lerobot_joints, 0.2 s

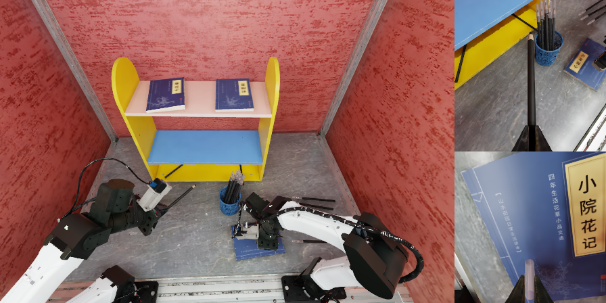R joints 43 79 42 -52 -4 -39, 141 -159 48, -3 5 -100, 99 -13 -4, 10. L joints -30 43 53 -54 11 10, 184 162 246, 51 -52 -69, -71 -70 0, 7. Camera -125 -22 855, 66 -2 -75, -3 -100 0
{"right_j1.pos": 43.4, "right_j2.pos": 78.6, "right_j3.pos": 41.5, "right_j4.pos": -52.1, "right_j5.pos": -3.6, "right_j6.pos": -39.1, "right_grip.pos": 10, "left_j1.pos": -30.3, "left_j2.pos": 43.3, "left_j3.pos": 53.2, "left_j4.pos": -54.1, "left_j5.pos": 10.9, "left_j6.pos": 10.4, "left_grip.pos": 8}

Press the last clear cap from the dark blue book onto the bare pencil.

{"right_j1.pos": 38.4, "right_j2.pos": 77.6, "right_j3.pos": 48.3, "right_j4.pos": -56.6, "right_j5.pos": -10.5, "right_j6.pos": -31.0, "right_grip.pos": 0, "left_j1.pos": -30.3, "left_j2.pos": 43.2, "left_j3.pos": 53.2, "left_j4.pos": -54.1, "left_j5.pos": 10.9, "left_j6.pos": 10.4, "left_grip.pos": 0}
